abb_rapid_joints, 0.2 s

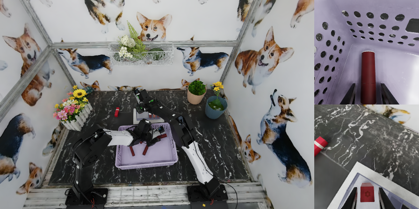R joints 33 140 119 -26 1 1, 528 56 80, 56 37 -74, 56 -83 1, 32. L joints -44 115 59 9 16 25, 316 -63 20, 29 -65 -70, -95 -30 -12, 36. Camera -129 -44 889, 64 -2 -77, -3 -100 0
T_ROB_R: MoveAbsJ [33.3,139.8,119.3,-26.3,1.3,0.7], vmax, fine, tool0;
T_ROB_R: g_MoveTo 31.6;
T_ROB_L: MoveAbsJ [-43.8,115.3,59.5,9.4,15.9,25.1], vmax, fine, tool0;
T_ROB_L: g_MoveTo 36.4;

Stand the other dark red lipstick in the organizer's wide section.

T_ROB_R: g_MoveTo 31.5;
T_ROB_L: MoveAbsJ [-43.8,115.3,59.5,9.4,15.8,25.0], vmax, fine, tool0;
T_ROB_L: g_MoveTo 34.1;
